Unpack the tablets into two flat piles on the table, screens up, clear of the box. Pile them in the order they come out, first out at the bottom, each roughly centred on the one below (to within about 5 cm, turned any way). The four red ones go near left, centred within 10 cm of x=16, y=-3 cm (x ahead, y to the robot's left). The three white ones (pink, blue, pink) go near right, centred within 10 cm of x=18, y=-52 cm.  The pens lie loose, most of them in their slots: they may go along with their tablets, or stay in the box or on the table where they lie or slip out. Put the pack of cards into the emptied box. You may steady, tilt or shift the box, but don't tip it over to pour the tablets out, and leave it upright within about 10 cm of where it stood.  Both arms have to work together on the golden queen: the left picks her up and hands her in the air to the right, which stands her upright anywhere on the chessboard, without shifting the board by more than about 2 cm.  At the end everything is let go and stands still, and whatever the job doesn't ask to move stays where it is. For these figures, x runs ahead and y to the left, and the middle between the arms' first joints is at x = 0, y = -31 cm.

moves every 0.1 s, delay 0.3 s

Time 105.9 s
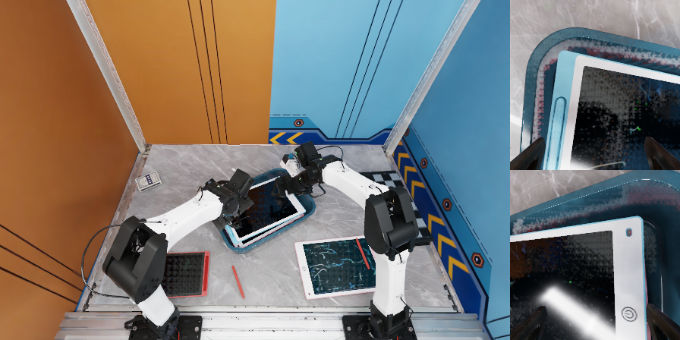C550 R526697390452586519584539539095 L480695369499591542577474558094

R505458514513502502500 L521466511509505488500
R505460513513502502500 L521467511509505488500
R505460514513502502500 L521467511509505488500
R504460514513501502500 L520469511509504489500
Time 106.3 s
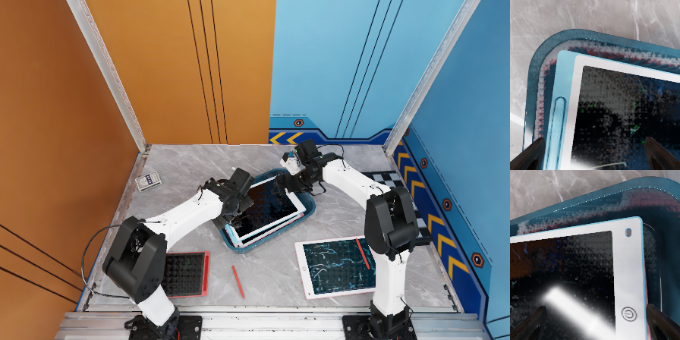C550 R525695390452585519584539539095 L480694369499591542578475558094

R502463512513501502500 L517476510508503491500
R500471509510500501500 L514487508505502493500
R498484504506500501500 L511497506503502495500
R497497502 L509500505502501497500
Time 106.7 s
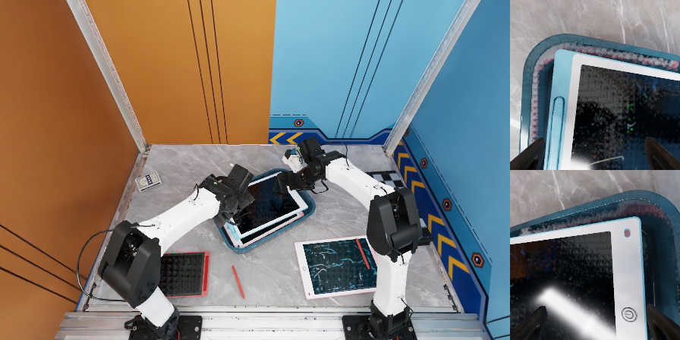C550 R527689392451584525584538540095 L483687370505588546577467554094

R497505498 L507500504502501498500
R497508496 L506500504
R497508495 L506501503
R497508495 L506500503
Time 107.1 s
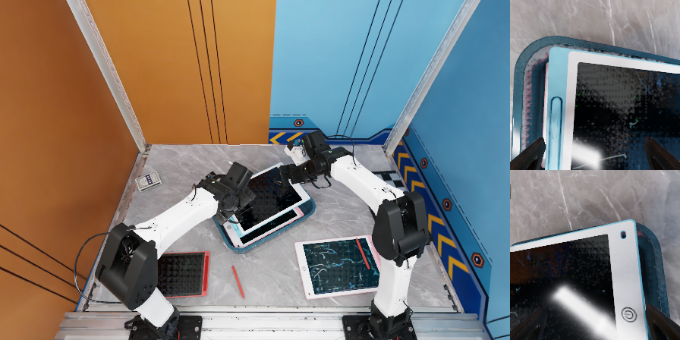C550 R527683395451581531584535542095 L484686371508588547577465553094

R497508495497499500500 L506501503
R498508495497499500500 L506501503
R497508495497499500500 L505501503
R498508495497499500500 L506501503
R498508495497499500500 L506501503
R498508494497499500500 L505501503
R498508494497499500500 L505501503
R501503485496499501500 L514494500502501497500
R505498476495500502500 L522488496503503496500
R517497467495502502500 L532485491503504496500
R524497462495503503500 L538483486503505495500
R522501464495503503500 L535484488504503495500
R520507465494503503500 L534488489504503496500
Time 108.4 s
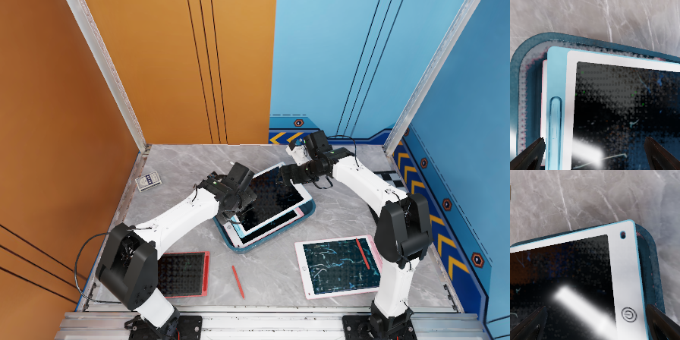C550 R531681392451581534585534541095 L487685369510588547578464551094

R520514464493503503500 L533490489504502496500
R524518461491504503500 L536490489505502496500
R516518469491502503500 L528490496506500496500
R516517468491502503500 L527492498506500496500
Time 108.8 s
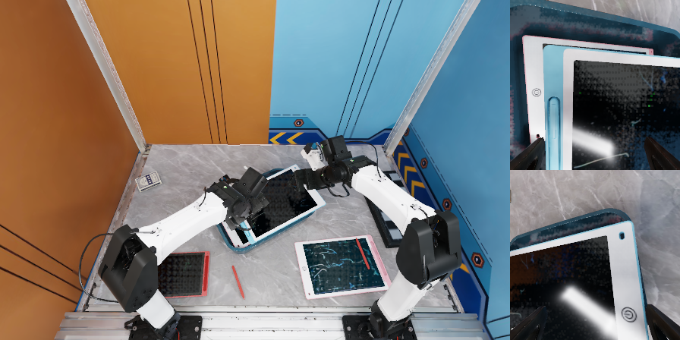C550 R541677384453579539587533537095 L497683362514588545582464545094

R517519465491502503500 L528493498506500497500
R524521457490503503500 L534494495506501497500
R517518464490502503500 L528494499506500498500
R516517464490501503500 L528495499506499498500
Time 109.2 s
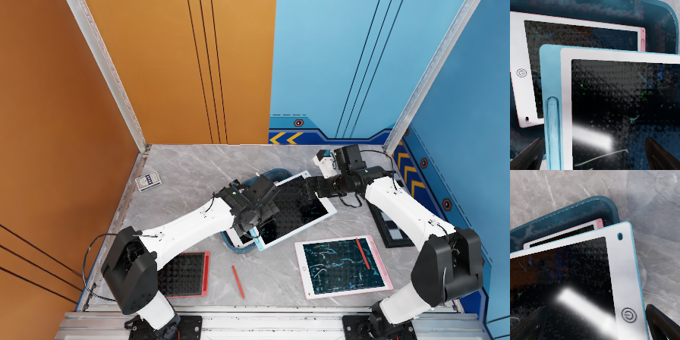C550 R548677378455579541588533533095 L503682357518588544583462541094

R517520462489501503500 L529495498505499498500
R524523454488502503500 L535496494505501498500
R516521460488501504500 L528496498505500497500
R514521459487500505500 L527496498506499497500
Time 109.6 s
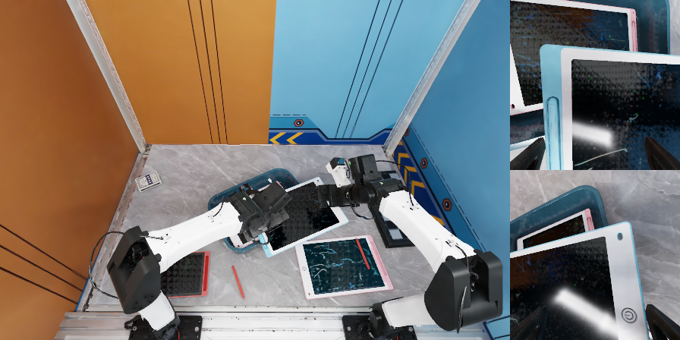C550 R557678371458579544590532528095 L511682352521588544585462536094

R514522457487500505500 L528496498506499497500
R521524450486501506500 L534497495506500498500
R513521456486500506500 L528497499506499498500
R510521455486499507500 L527497499506499498500
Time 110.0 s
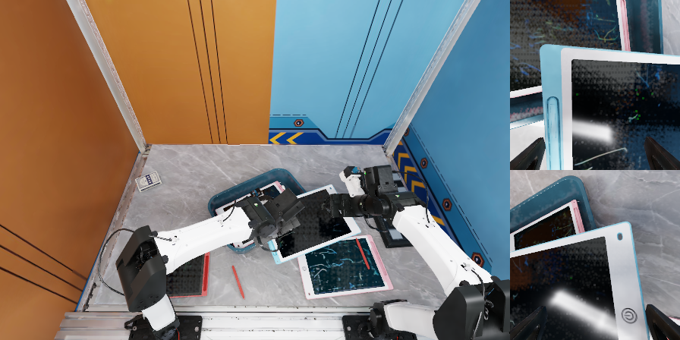C550 R565678363462580547592531522095 L519682347524588542587461532094

R510522453485499508500 L527498497506499499500
R515524446485500509500 L533498493505500499500
R507522453485499509500 L526499497505499499500
R504522453485498510500 L526499497505499499500
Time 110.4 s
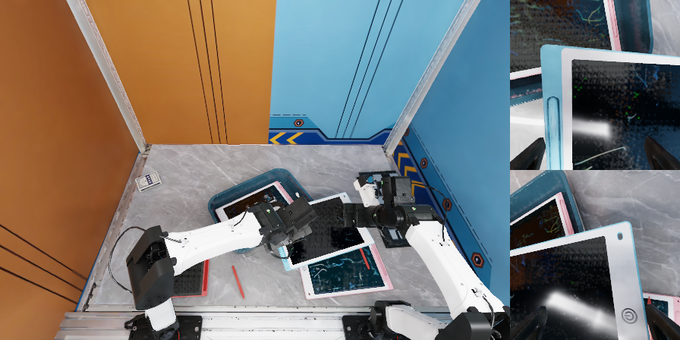C550 R574679356466580549594530517095 L527681343527587541588460527094

R505522451485499512500 L528499496505499499500
R504522451485500512500 L528499497506500498500
R504523450485501512500 L531502495506500498500
R502525451486500513500 L532504495506500497500
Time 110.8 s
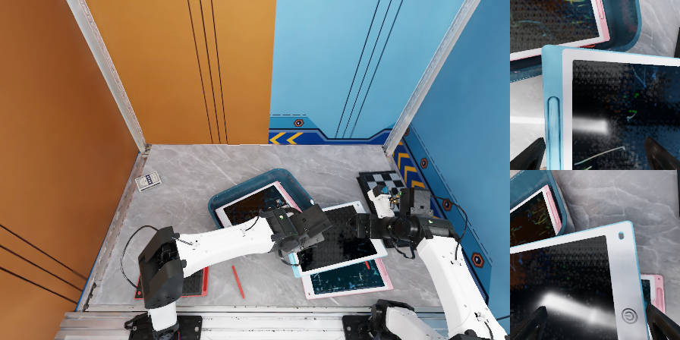C550 R583680348469581550595528512095 L535681338529587539589460522094

R505536453486502514500 L537512497506500496500
R503545455486503514500 L536521497506499495500
R492540462487500514500 L526519503506497496500
R485541470488499514500 L520524508506496495500
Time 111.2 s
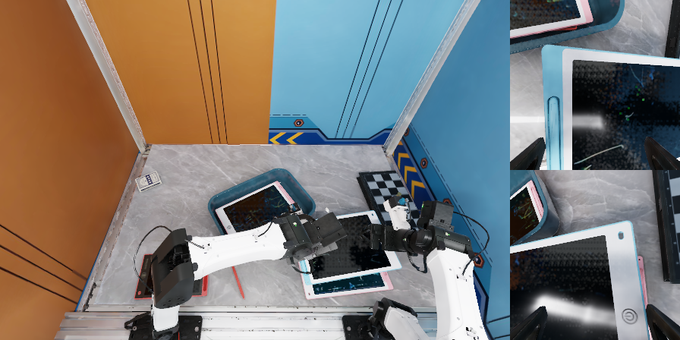C550 R593682340474582552596527506095 L543681332533587538590459516094

R481543477490499515500 L516529511507495495500
R478550478489501516500 L514537511506495495500
R477552477488501517500 L513541511506495496500
R478549479489501516500 L511541510506495497500
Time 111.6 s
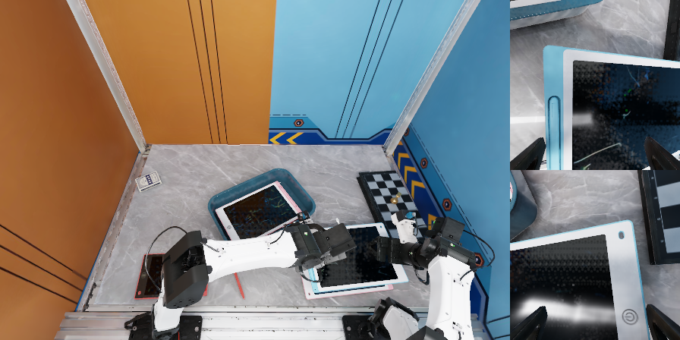C550 R598692335477583551597526502095 L549687330535586537590458513094

R480547479489501515500 L508539510506495498500
R483539480489502513500 L499535509505495502500
R487532480489502510500 L490532508505495505500
R491527481490503508500 L482532506504495509500
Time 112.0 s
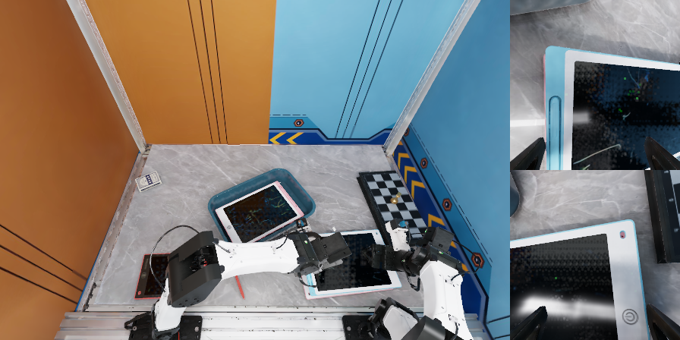C550 R599703335477583550597526502095 L549698330533587537590459514094

R494527481489503506500 L473535505503495513500
R503524481489504505500 L459537503503495517500
R510521482489504503500 L449537501502495520500
R516518483490504501500 L442535500501495522500
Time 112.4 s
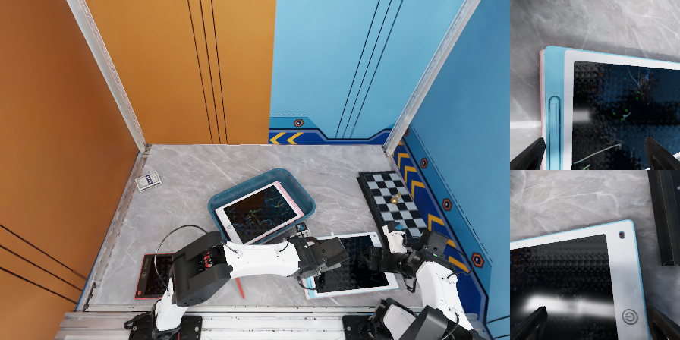C550 R599708335477583551597525502095 L550704330534586537590459514094

R516516484490504499500 L442530501501495523500
R510500487492502500500 L450512500501496519500
R502486489493501502500 L460494500501496515500
R501489488493502503500 L460494501501496515500
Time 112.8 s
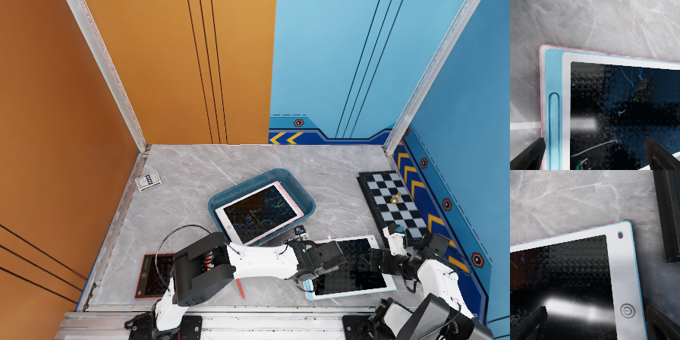C550 R600711335474583550596529501095 L549708330534586537590458513094

R502500484491503502500 L458502502501495517500
R501513480488504502500 L454516502501495520500
R503517480487504501500 L450525501500495523500
R506516482488505500500 L450525501501495523500
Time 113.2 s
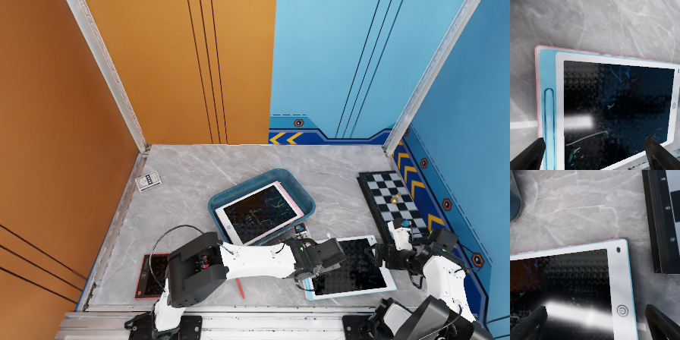C550 R600703337472580554595529506095 L551701329540584537587452512094

R507516483489505500500 L450525502501495523500
R507515485490504499500 L452524502501495522500
R506513488491503498500 L456522502501495520500
R504510491494502498500 L462517501501496517500
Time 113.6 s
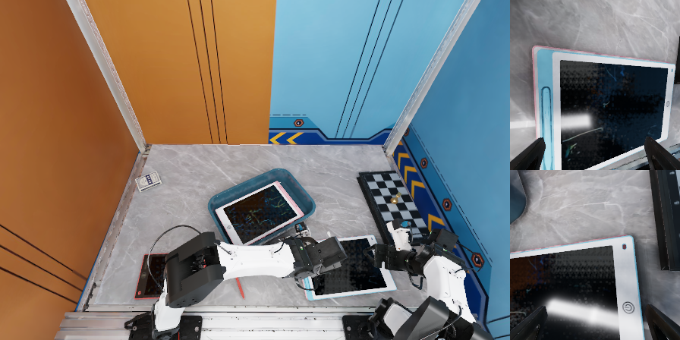C550 R599703336470581551595532505095 L550701329539584537588454513094

R503507494496501498500 L471512500500497514500
R502505496 L478508499500498510500
R500503498 L485505498499499507500
L490504498499500505500
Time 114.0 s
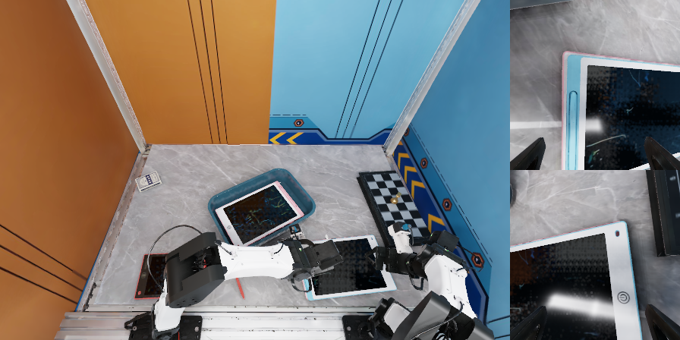C550 R601706333472584547595531500095 L543705330529587539592463515094

L494502498499500503500
L497501498
hold
hold
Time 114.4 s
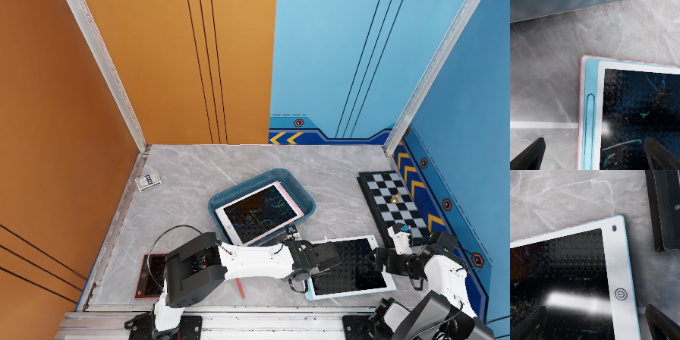C550 R601707332473585545595530499095 L540707329523589540594469516094

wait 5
R500493501 L501493500
R500488500 L501487500
R497466502 L500472501
R496444506 L500457501
R484438518502496497500 L495448506499499499500
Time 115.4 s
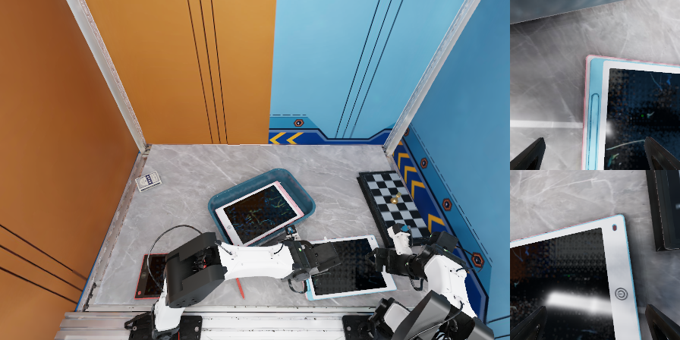C550 R601707332473585544595531499095 L539707329521589539594470516094

R467447524500493498500 L487448510499497500500
R458472523496493499494 L476464515498496503500
R464488524495498498494 L470481517497495506500
R472496527496500497500 L469492517497495507500
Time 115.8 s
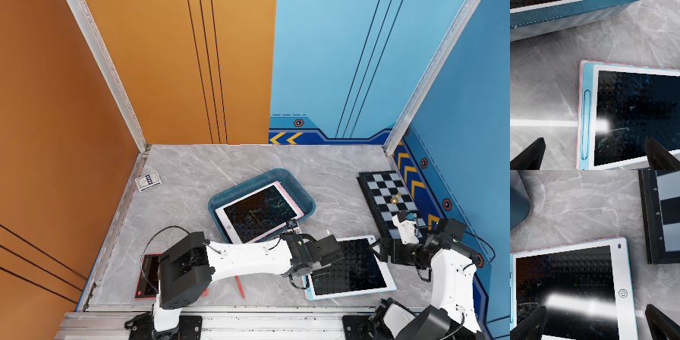C550 R598692336473584547596528505095 L539695330523589540593468516094

R475496533499501495500 L471496517497496506492
R477493539502500494500 L472497517497497504492
R475491542505499494500 L472499517497497503500
R474491544505499494493 L470503516497497504500
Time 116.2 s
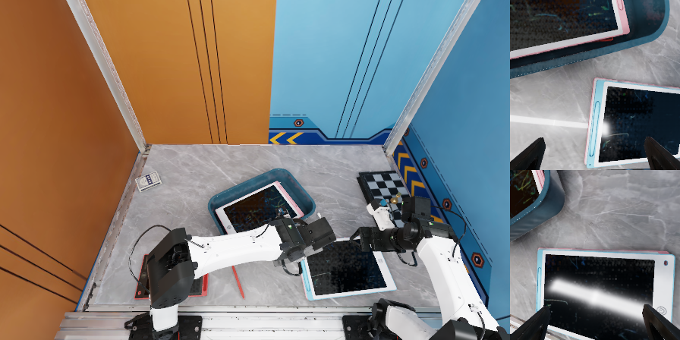C550 R583690341467587536594529516090 L530688335517590540593472523093

R473490543506498494493 L471506515496497505500
R472490544506497495500 L472507515496498505500
R471490543506497495500 L472507516496498504493
R469491543506496495500 L472506515496498504493
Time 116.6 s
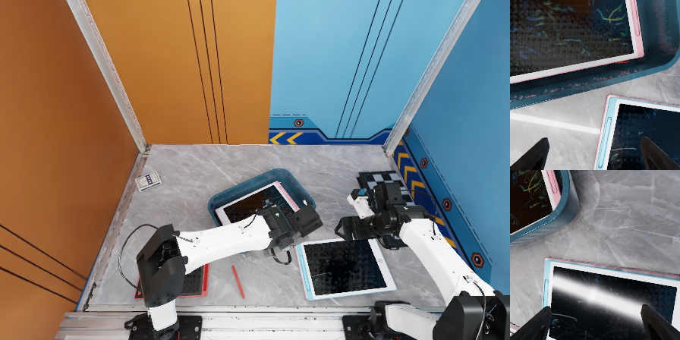C550 R572691351469590531594525523083 L520687342511591541592475531087

R468491542506496495500 L472505515496498504500
R467491542506495496493 L473505515497498504500
R467492541505495496493 L472506515496498504500
R467492540505495496500 L472506515496497504500
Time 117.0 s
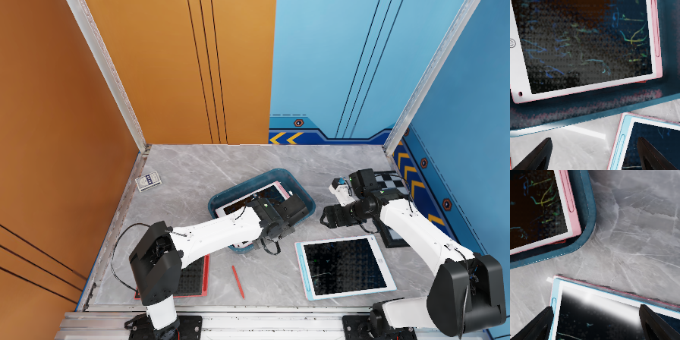C550 R561691361470591528593521530083 L511688349506592540590478537081

R466493539504494495500 L472506516496497504493
R466494537504494495500 L472506515496498504493
R469495533503494495500 L474506513496498504500
R478496523502496496500 L481505508497500503500
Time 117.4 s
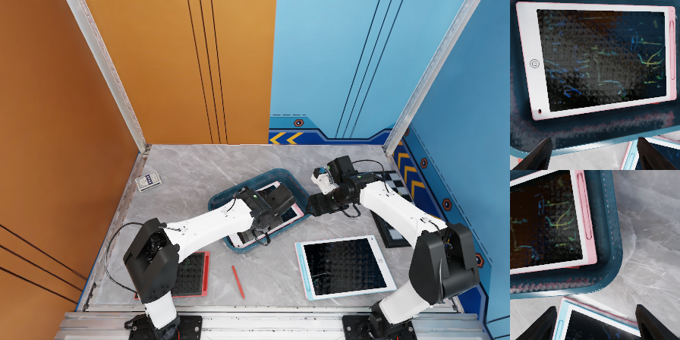C550 R550691372471592527591518538077 L502689355500592539588482543078

R482496519502497496494 L485504506497500502500
R485496517502497496494 L487504505497501502500
R484496518502496496500 L487503507497500502500
R485498515502496496500 L488503506497500502500
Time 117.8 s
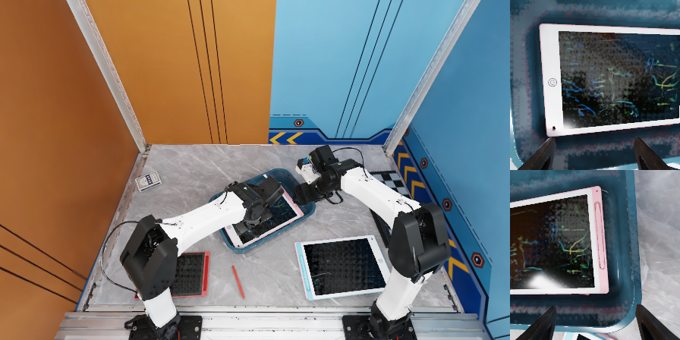C550 R542691380471592526589516542075 L495690359496593538587485547075

R488498512502497497500 L490504504497501501500
R490498510502497497500 L492503503497501501500
R490497510502498497500 L493504503497501501500
R490497511502498497500 L494503503497501501500
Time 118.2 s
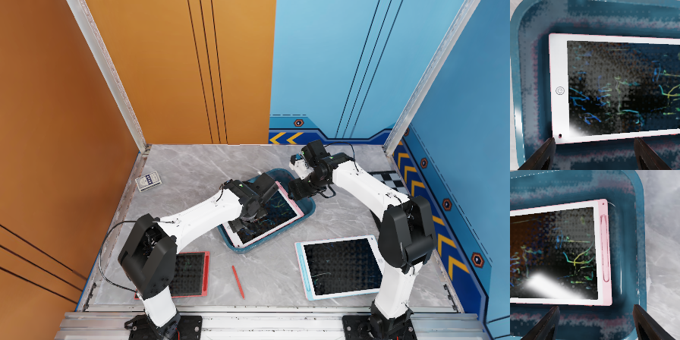C550 R538691384472593525588514545071 L492690361494593537586486549075

R490497511502498497500 L494504502497501501500
R491498510502498497500 L494504502497501501500
R493498508502498498500 L496504501497501501500
R495498506502498498500 L497504500497502501500
